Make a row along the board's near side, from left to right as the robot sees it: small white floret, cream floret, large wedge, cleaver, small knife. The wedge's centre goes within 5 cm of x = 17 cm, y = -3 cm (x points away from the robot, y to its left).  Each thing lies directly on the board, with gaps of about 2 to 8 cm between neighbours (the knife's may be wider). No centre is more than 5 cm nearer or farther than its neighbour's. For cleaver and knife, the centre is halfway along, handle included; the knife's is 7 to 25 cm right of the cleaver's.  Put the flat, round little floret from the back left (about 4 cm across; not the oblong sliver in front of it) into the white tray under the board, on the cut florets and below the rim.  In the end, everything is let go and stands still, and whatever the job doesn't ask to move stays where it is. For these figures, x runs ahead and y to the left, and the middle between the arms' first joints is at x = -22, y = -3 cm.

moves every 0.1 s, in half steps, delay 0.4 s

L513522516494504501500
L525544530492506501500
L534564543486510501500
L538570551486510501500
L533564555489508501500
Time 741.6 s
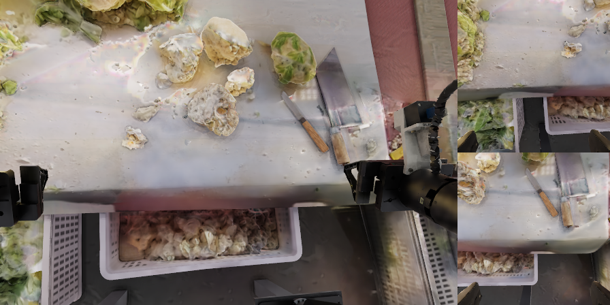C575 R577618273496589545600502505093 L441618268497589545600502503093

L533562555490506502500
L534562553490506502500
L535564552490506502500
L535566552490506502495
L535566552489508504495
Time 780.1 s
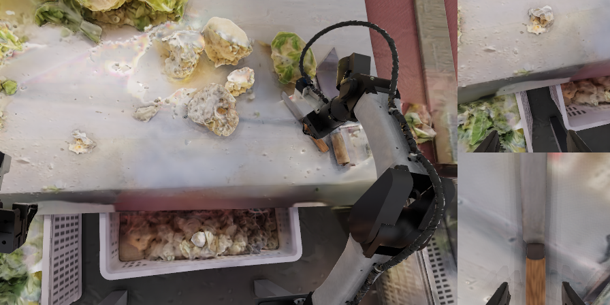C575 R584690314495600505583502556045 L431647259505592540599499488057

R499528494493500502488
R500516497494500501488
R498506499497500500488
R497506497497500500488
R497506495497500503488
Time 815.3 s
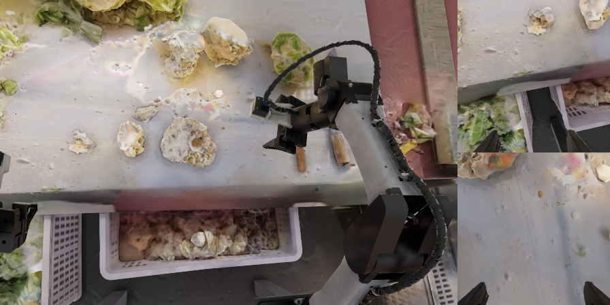C575 R551677307455589505519505598082 L431647259505591540599500488057

R584506488483556486500
R586506490481556485500
R584504488481556485495
R586500492484556485495
R588492496487558484494
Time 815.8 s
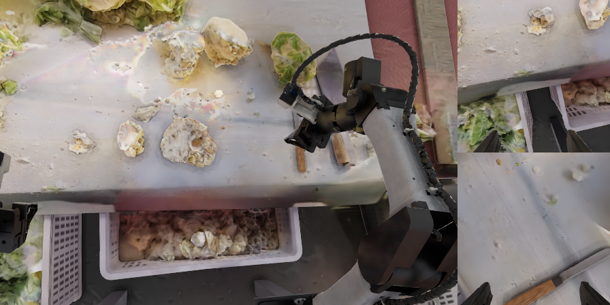C575 R566673308464592513551508586076 L431647259505591540599500488057

R589488498487558484500
R589486498487558484500
R585490497487554484500
R562502493487540487500
R555510493486536489495
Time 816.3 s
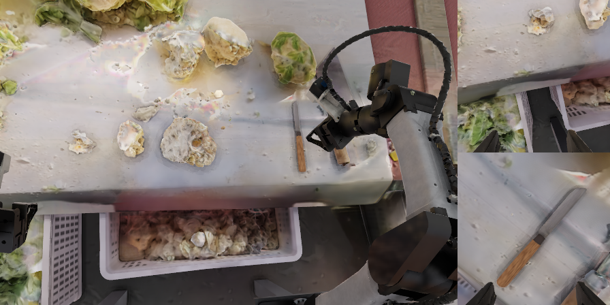C575 R581671306474595515577511563069 L431647259505591540599500488057

R549516493486534489495
R552516496488532490500
R551522497488530490500
R539530496488522493500
R530542498485520493500
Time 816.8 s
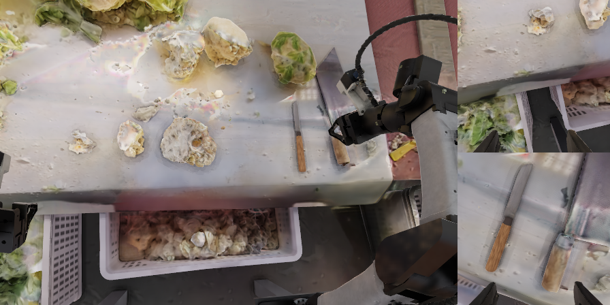C575 R593665306484597518591507540064 L431647259505591540599500488057

R526552500485520493500
R527556501485522493500
R527556504488522493500
R527556504488524493500
R526554506489520491500
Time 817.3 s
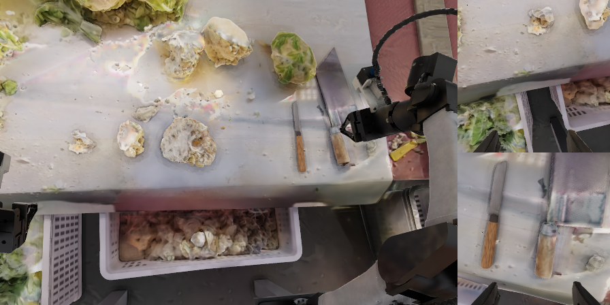C575 R598663306490598517596505527063 L431647259505591540599500488057

R523552506491514492500
R521548506492510494500
R518544507492506494500
R517546504492506494500
R516544505491504495500
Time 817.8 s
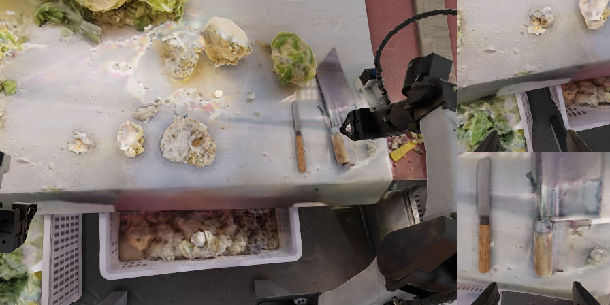C575 R600665305493599515599505516063 L431647259505591540599500488057

R513538503493502497500
R507526501
R506506499
R503500500
hold
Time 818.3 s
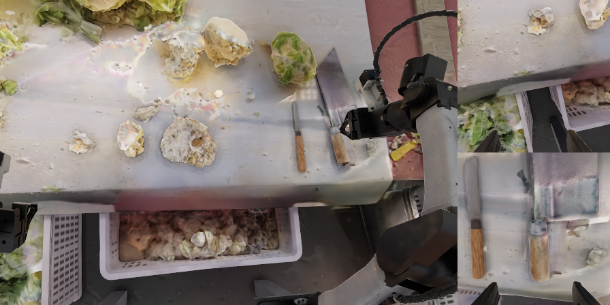C575 R601669306495599513599503513063 L431647259505591540599500488057

hold
R498500496
hold
hold
hold
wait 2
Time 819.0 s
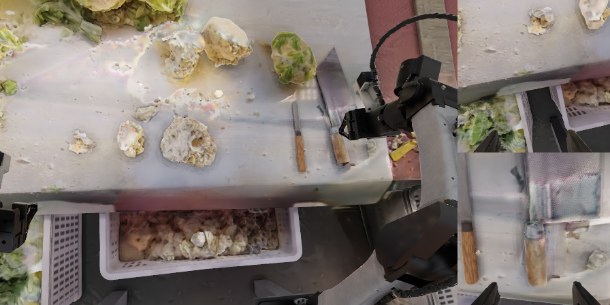C575 R602672306496599511599502513063 L431647259505591540599500488057

hold
R499524502
R500552503502496501500
R501576508502494501500
R502582517504492498500
R504560524506494499500
R501558524506494499500
R501554524506496499500
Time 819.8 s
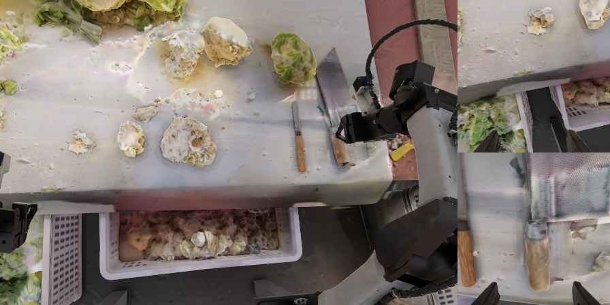C575 R602676304496599509599503513063 L431647259505591540599500488057

R498546519506496499500
R496546515
R496544515
R496534515
R496526512
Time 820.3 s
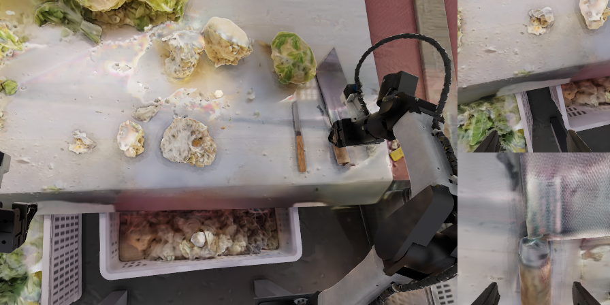C575 R602687306496599511599502514063 L431647259505591540599500488057

R495518509
R494514508499496502460
R493514505499496502460
R493514505499496502460
R499512504500498500470
